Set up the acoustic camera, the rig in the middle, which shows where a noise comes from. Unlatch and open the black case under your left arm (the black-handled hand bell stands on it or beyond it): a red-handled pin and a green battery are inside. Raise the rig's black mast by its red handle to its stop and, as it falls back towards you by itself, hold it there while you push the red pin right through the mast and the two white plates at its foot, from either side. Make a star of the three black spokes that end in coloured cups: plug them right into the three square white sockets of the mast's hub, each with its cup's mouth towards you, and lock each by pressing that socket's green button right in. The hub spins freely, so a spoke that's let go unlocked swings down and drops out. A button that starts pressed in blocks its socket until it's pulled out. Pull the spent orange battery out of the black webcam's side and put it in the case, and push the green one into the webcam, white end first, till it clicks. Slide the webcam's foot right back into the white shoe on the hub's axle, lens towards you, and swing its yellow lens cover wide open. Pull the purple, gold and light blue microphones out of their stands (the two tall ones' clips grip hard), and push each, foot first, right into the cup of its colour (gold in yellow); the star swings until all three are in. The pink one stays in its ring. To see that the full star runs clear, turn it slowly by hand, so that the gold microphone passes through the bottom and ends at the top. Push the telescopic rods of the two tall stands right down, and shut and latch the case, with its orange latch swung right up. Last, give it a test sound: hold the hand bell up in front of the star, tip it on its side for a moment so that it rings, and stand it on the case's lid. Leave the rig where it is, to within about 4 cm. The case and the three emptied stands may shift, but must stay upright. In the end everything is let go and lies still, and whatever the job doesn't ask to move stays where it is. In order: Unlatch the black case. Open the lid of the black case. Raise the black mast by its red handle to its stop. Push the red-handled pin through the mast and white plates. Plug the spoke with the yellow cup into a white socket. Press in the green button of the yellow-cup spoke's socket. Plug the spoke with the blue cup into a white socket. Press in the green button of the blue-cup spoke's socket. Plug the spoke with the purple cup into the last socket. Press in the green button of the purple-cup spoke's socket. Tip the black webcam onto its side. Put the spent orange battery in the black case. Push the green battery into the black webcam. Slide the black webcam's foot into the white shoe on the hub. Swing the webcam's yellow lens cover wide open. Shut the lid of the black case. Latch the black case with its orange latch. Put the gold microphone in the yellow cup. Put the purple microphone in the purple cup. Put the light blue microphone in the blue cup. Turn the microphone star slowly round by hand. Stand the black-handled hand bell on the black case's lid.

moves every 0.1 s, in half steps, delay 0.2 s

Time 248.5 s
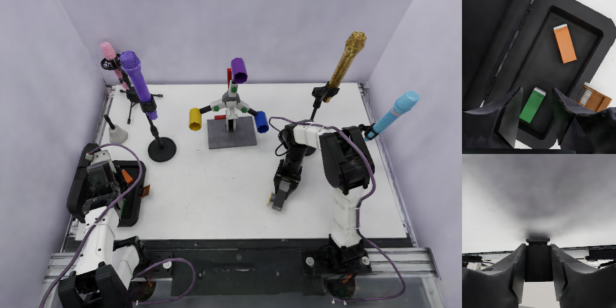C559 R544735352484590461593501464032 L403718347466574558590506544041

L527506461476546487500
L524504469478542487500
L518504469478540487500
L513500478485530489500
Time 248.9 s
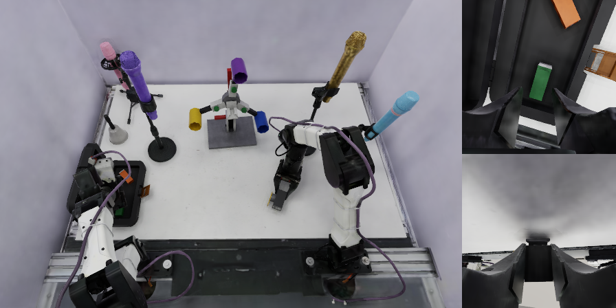C559 R544735352484590461593501464032 L405721340481583552596506526041

L514498483488528489500
L512496487491526489500
L510496487489524491500
L508496488489522491500
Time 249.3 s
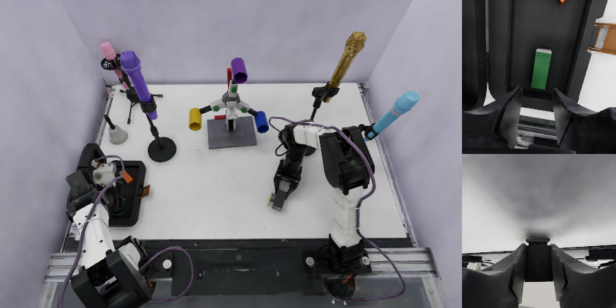C559 R544735352484590461593501464032 L404723336489588547599504515041

L511496488491522489500
L508496488491520489500
L509492492494516490500
L512490498496514493500
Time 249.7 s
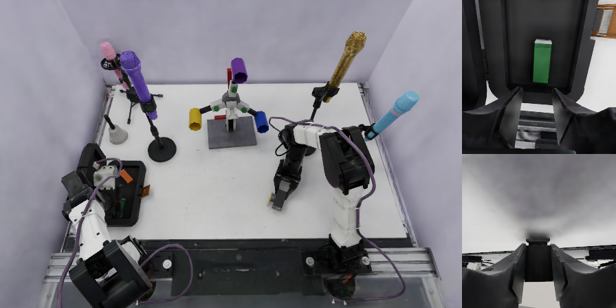C559 R544735352484590461593501464032 L404724333495590542600502508041

L513488502499510493500
L512486505502508493500
L512486505502506493500
L512486505502504493500
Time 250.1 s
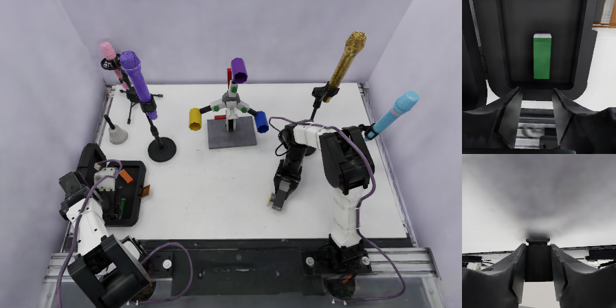C559 R544735352484590461593501464032 L404725332497591541600502504041

L510488505500504494500
L510494502
L507498499
L504502499
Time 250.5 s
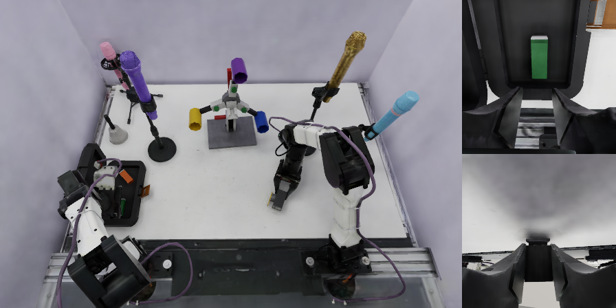C559 R544735352484590461593501464032 L405723333499591542600500502041

hold
hold
hold
hold
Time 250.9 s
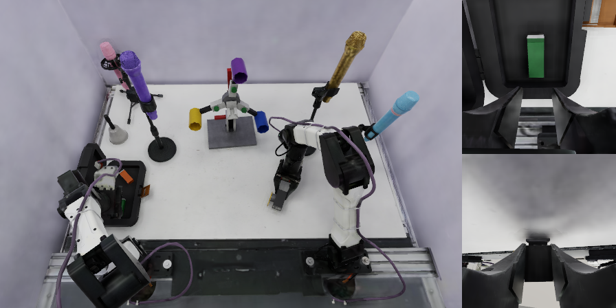C559 R544735352484590461593501464032 L405723332501591541600498502041

hold
L498514510
L497526515
L497534518
L497536515
L499536508
L501534507
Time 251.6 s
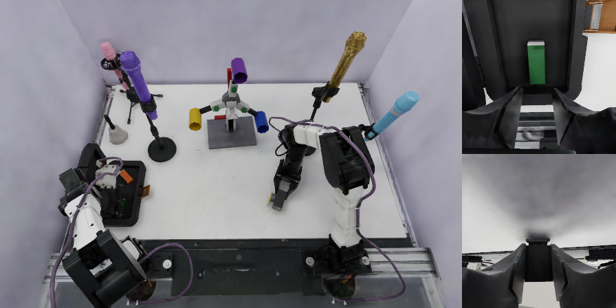C559 R544735352484590461593501464032 L405725335501591541600499499041

L500534506500494500500
L501534504500494500500
L501534502500492500500
L501530502498494501500
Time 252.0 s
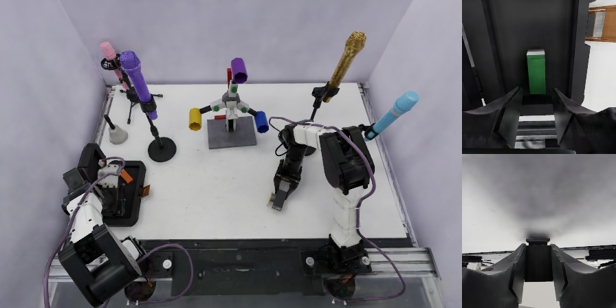C559 R544735352484590461593501464032 L405728337502591542600499499041

L502526499497494500500
L502520496497494500500
L501518492497494500500
L502516490497494500500
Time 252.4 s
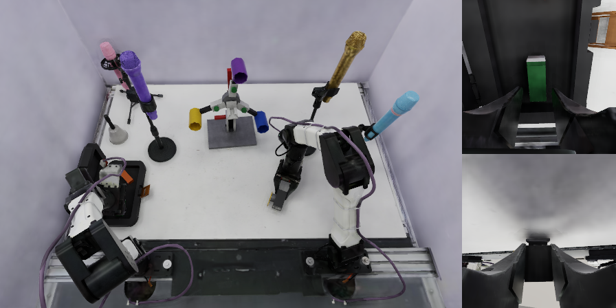C559 R544735352484590461593501464032 L405730338502591542600498499041

L502516490497494500500
L504516489497494500500
L502514490497494500500
L499508493
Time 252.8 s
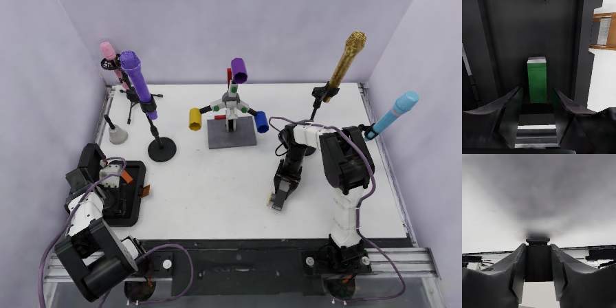C559 R544735352484590461593501464032 L405731338502590543600498500041

L497502497
hold
hold
hold
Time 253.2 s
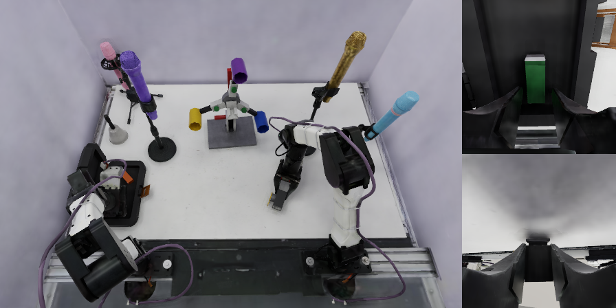C559 R544735352484590461593501464032 L405732337501591542600498502041

hold
hold
L500498500500500500460
L500498500500500500460
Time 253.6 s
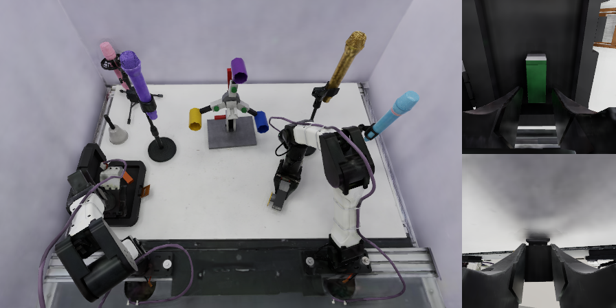C559 R544735352484590461593501464032 L405732337501591541600498502041

L500498500500500500471
L500498500500500500479
L500498500500500500479
L500498500500500500479
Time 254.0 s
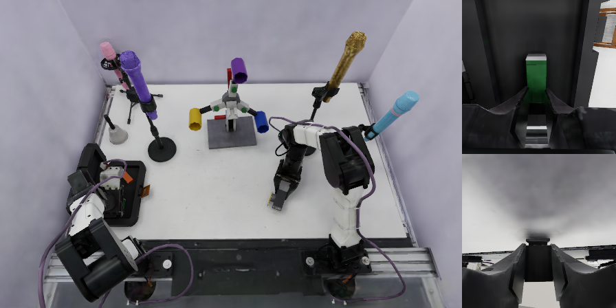C559 R544735352484590461593501464032 L405732337500591542600498502021

L500470500
L502442499
L523422496500502500490
L543412498501504502490
L574442485497506497490
L590470474492504494490
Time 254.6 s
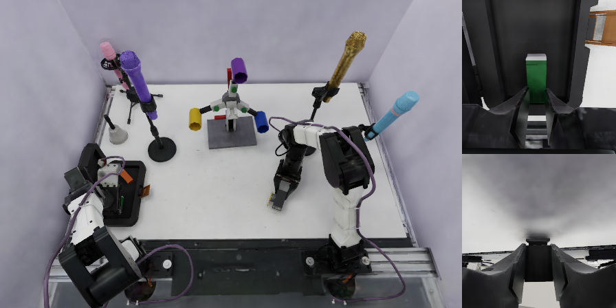C559 R544735352484590461593501464032 L407723338499590544600501500021

L594492468489502493490
L568500472489496493490
L566508470489494496490
L568512469489492496490
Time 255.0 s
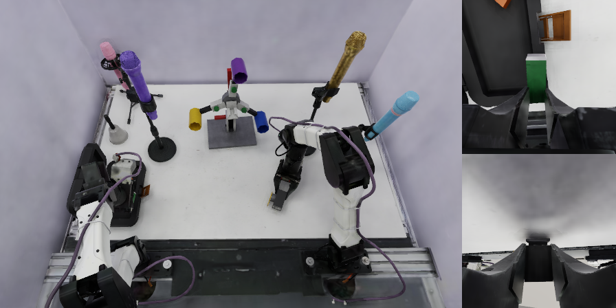C559 R544735352484590461593501464032 L421718337504589545600501490022

L582512470490496498490
L562508474492492496490
L556506476492488499490
L557508478493486501490
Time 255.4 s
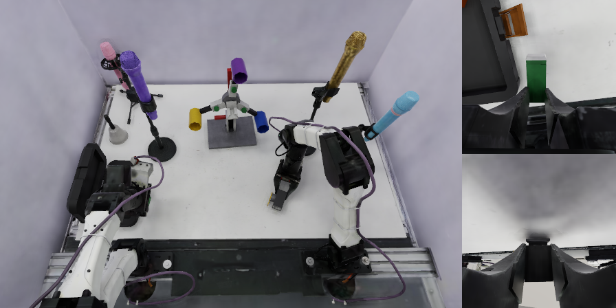C559 R544735352484590461593501464032 L435718334509590543599498484022

L573506478494490502490
L555506482496490501490
L549504487494484502490
L553500492497482503490
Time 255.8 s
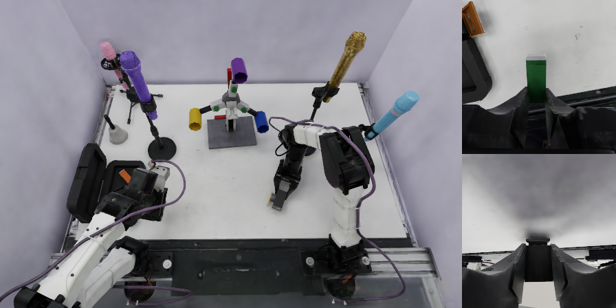C559 R544735352484590461593501464032 L447719330512591541598497479022

L572498492498490504490
L561490501503490500490
L564484511507488499490
L572482517510488497490
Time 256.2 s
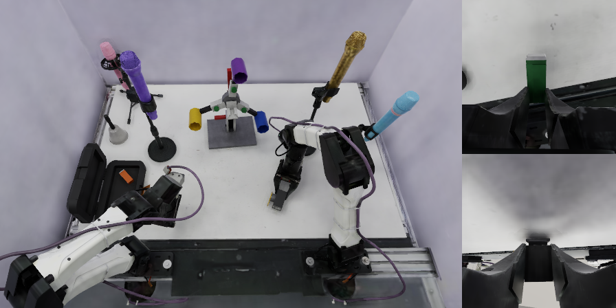C559 R544735352484590461593501464032 L456721325509593535598499478022

L591482515510492497490
L578484515509494495490
L579486519510492494490
L583486521510492494490
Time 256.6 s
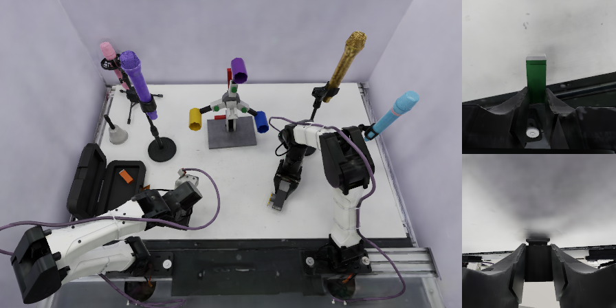C559 R544735352484590461593501464032 L466721323508593535597500477022

L598490520510496497490
L584490518509498495490
L584490518509498495490
L586492519509498495490
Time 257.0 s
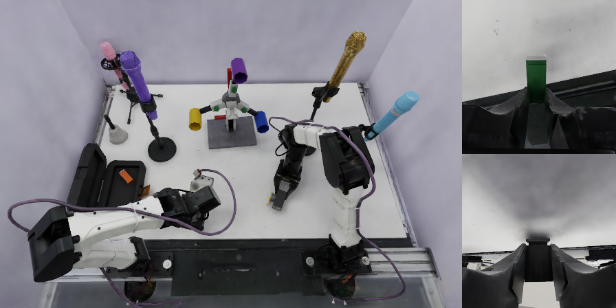C559 R544735352484590461593501464032 L477721323509593535597499477022

L601492517510500497490
L584496516509500498490
L582496517507500496490
L584494518507500496490
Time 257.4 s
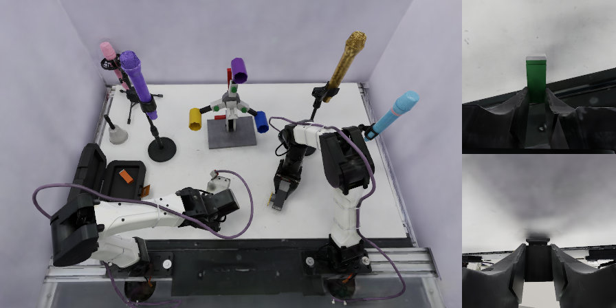C559 R544735352484590461593501464032 L489722323510593536597499474022

L599496515509502498490
L583498514509502498490
L581498513509502498490
L583498514509502498490
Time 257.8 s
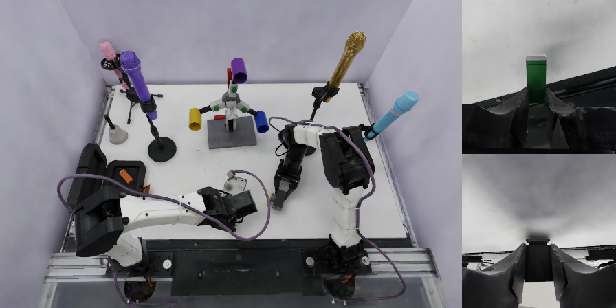C559 R544735352484590461593501464032 L501722323512593536596498472022

L598498514509502498490
L578500512507502499490
L572504510507502502490
L574502511507502502490
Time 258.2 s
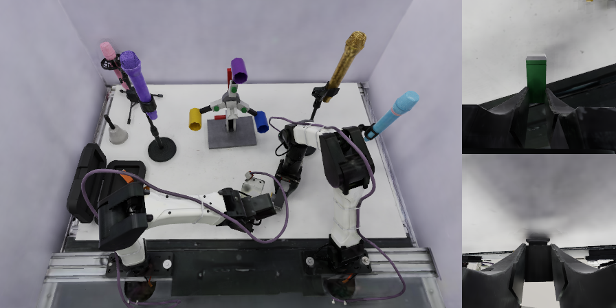C559 R544735352484590461593501464032 L514723323515592536595497469022

L587502510507504502490
L570504509505504503490
L550514510505502506490
L536518512504500507490
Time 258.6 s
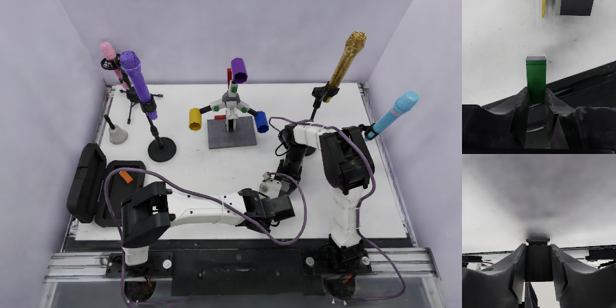C559 R544735352484590461593501464032 L527723323518592536594495466022

L534522513505500506490
L530522511505502506490
L526520509505502506490
L521512516505502503490
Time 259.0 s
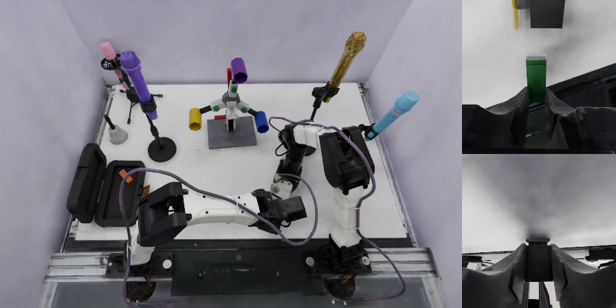C559 R544735352484590461593501464032 L532726323517592536594496466022

L518510521505500503490
L511510525505500503490
L512510529505500503490
L512512529505500503490
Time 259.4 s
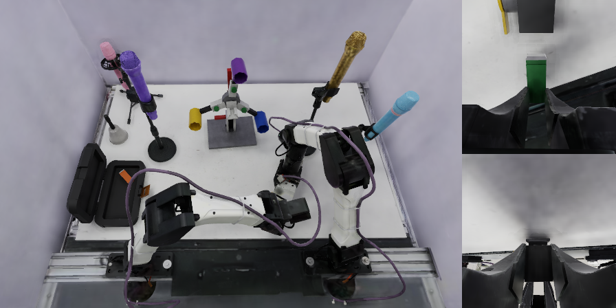C559 R544735352484590461593501464032 L534727323517592535594496465022

L510510528505502503490
L509506526507502502490
L508504525
L509502523
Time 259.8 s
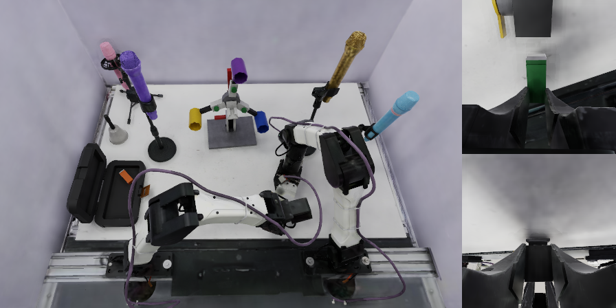C559 R544735352484590461593501464032 L535729324516592535594497465022

L509502523
L507502523
L505502522
L504500517
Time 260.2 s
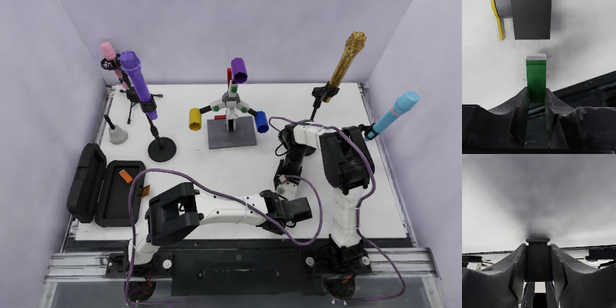C559 R544735352484590461593501464032 L535729325516592536593497464022

L503500510
L503498503
hold
hold
